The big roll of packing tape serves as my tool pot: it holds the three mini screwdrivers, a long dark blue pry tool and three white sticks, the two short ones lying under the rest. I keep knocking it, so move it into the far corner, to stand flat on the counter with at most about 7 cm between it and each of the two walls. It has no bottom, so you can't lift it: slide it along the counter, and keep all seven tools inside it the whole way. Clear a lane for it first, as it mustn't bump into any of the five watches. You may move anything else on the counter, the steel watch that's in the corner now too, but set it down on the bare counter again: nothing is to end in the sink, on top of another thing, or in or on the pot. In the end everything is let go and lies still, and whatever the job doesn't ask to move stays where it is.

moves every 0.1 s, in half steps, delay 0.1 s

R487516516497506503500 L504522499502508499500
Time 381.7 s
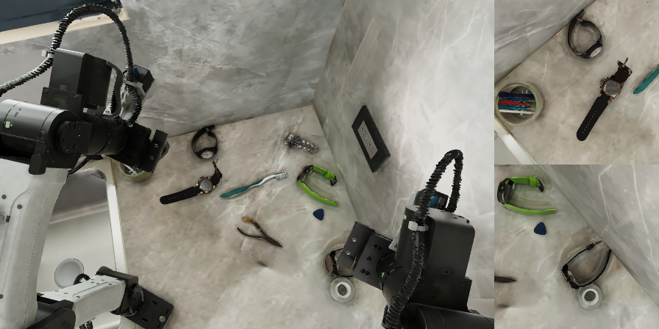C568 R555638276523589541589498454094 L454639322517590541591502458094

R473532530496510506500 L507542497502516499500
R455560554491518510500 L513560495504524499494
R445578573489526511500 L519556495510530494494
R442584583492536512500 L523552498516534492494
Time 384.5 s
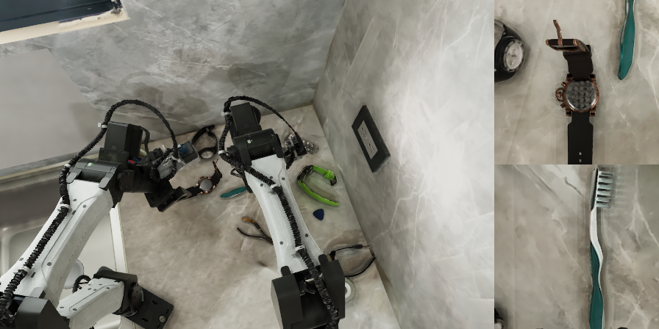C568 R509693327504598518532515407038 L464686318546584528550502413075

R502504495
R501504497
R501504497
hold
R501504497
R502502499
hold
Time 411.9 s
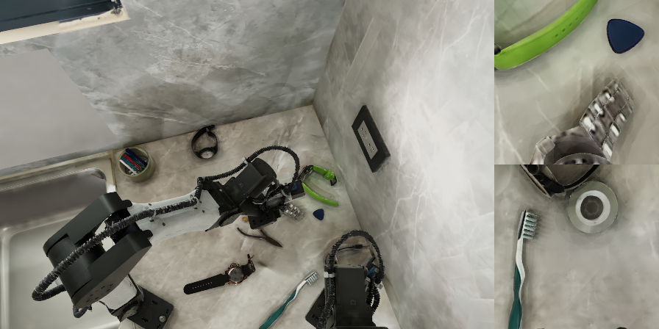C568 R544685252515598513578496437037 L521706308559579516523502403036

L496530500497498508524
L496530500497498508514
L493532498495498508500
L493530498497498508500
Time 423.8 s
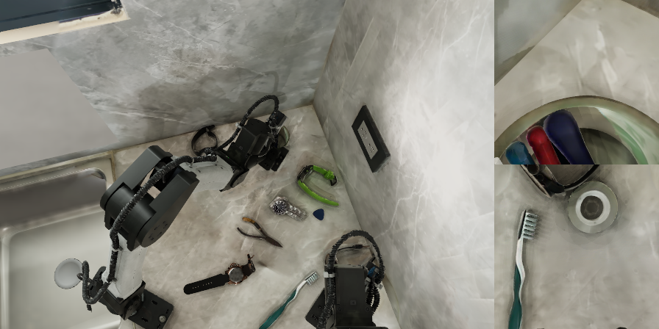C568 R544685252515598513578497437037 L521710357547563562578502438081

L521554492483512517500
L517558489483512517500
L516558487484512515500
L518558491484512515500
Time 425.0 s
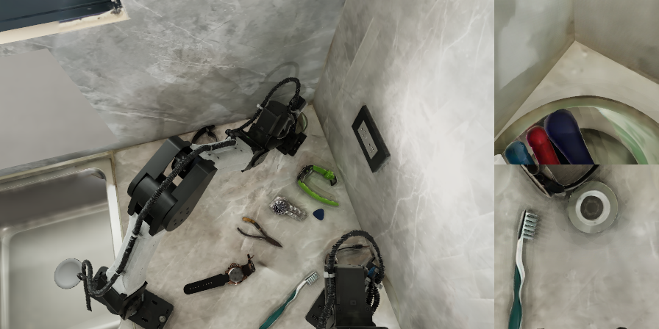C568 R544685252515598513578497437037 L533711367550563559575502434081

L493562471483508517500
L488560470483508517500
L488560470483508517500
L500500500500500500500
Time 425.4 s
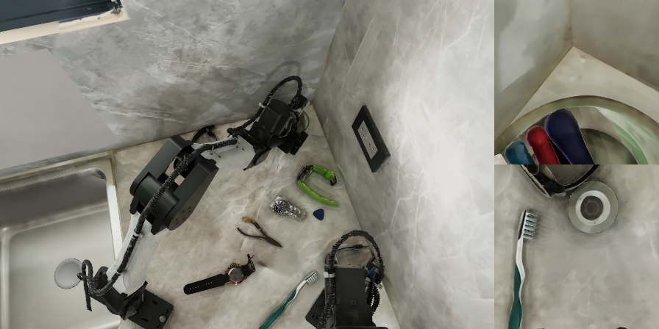C568 R544685252515598513578497437037 L534710367550563559575502434081

hold
hold
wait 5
L500502500500500500514
L500502500500500500513
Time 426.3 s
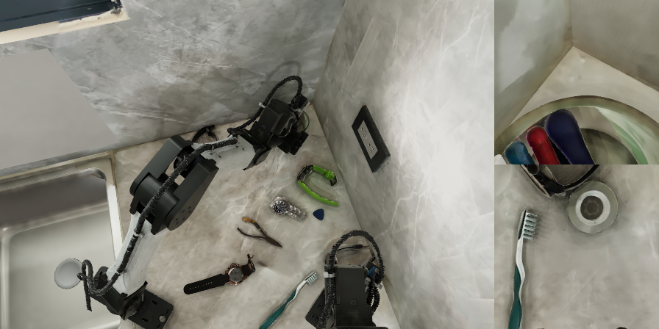C568 R544685252515598513578497437037 L534710367550563559575502434084

L500502500500500500508
hold
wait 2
L489498487
L477496475
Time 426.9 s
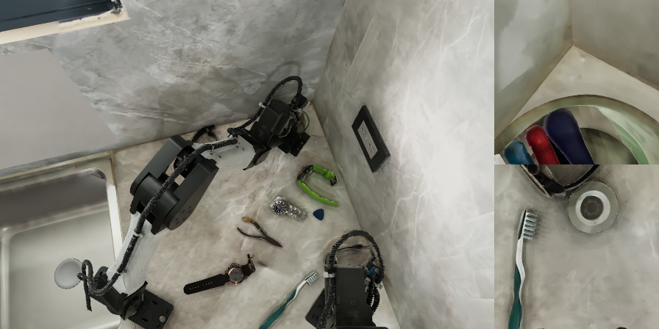C568 R544685252515598513578497437037 L534711367550564559575502434093

L466486462
L460466458500500500500
L459440456495500504500
L464412463494500507500
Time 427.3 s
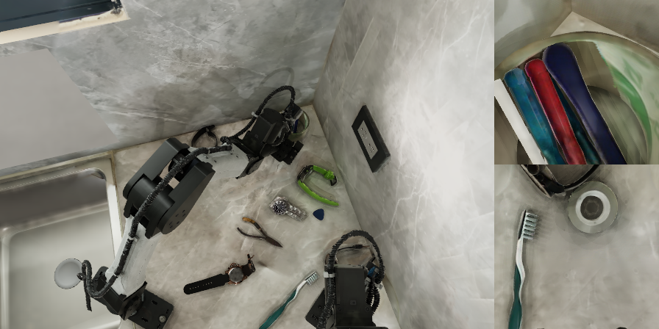C568 R544685252515598513578497437037 L528713361549565558575503434093

L471382469492500507500
L472362472492500507500
L471362470489500511500
L472364472487500511500
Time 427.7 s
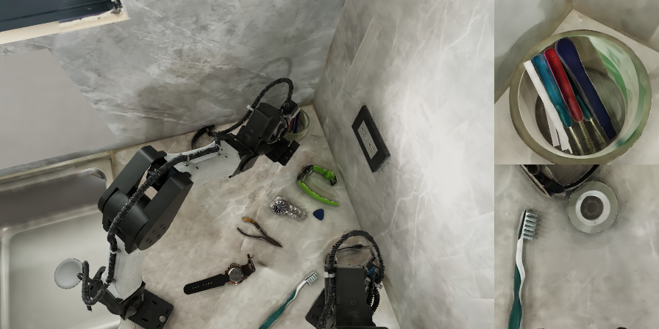C568 R544685252515598513578497437037 L524701357546570554575503433093

L472384472487500511500
L469402471489500511500
L473434474490500508500
L479452480496500506500
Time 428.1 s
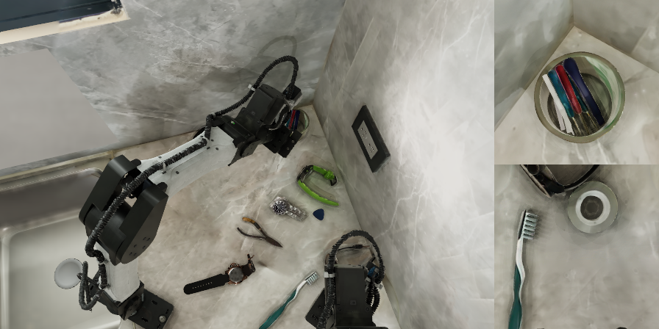C568 R544685252515598513578497437037 L522688354543575551574502433093

L484456487
L491452493
L493448498505500496500
L496446500505500496500
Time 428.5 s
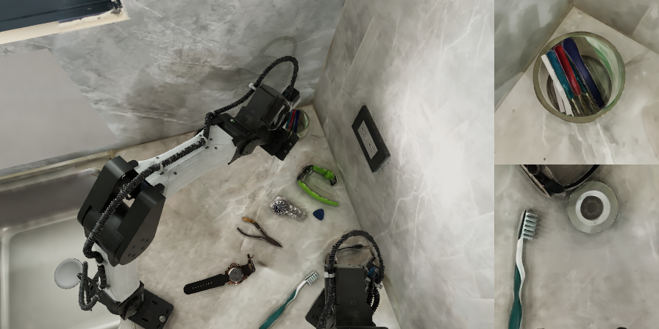C568 R544685252515598513578497437037 L521689352540578547574502433093

L498448501507500495500
L501460502507500495500
L499482503
hold
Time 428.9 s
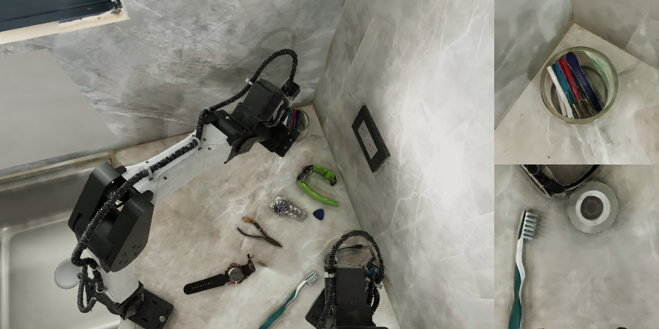C568 R544685252515598513578497437037 L520681352542575550574502433093

L499508503
L501508502
L501508502
L501508502
L501506502
L501506502
L501506502
L501506502
L501506502
L502506499
L502506499
L500506500
L501508502
L500508500
L500506500
L500504500
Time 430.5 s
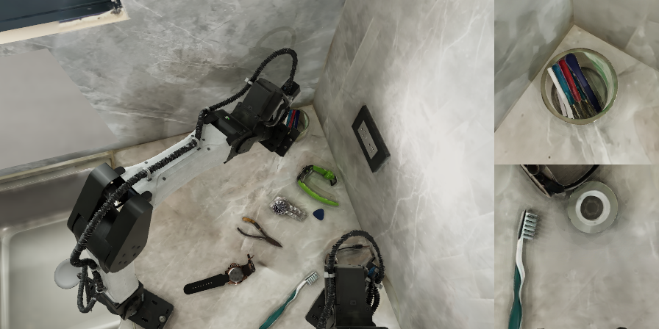C568 R544685252515598513578497437037 L520681352542576550574503433093

hold
hold
hold
hold
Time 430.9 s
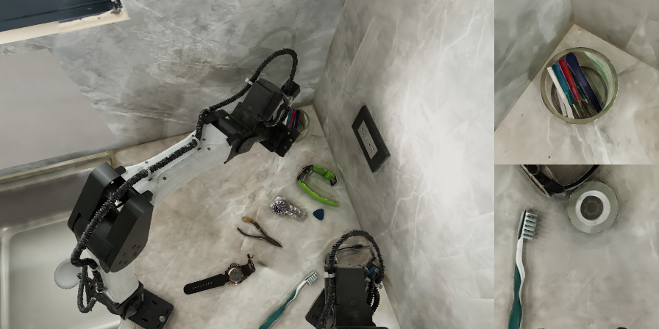C568 R544685252515598513578497437037 L520682352542576550574503433093

hold
hold
hold
hold
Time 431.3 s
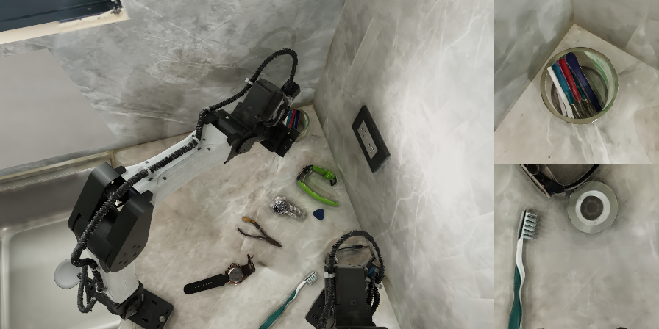C568 R544685252515598513578497437037 L520682352542576550574503433093

hold
hold
hold
hold
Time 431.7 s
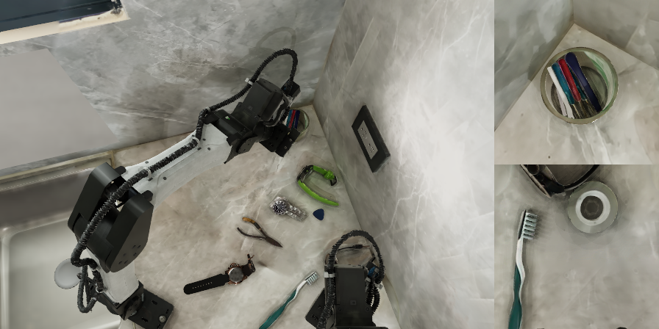C568 R544685252515598513578497437037 L520682352542576550574503433093

done
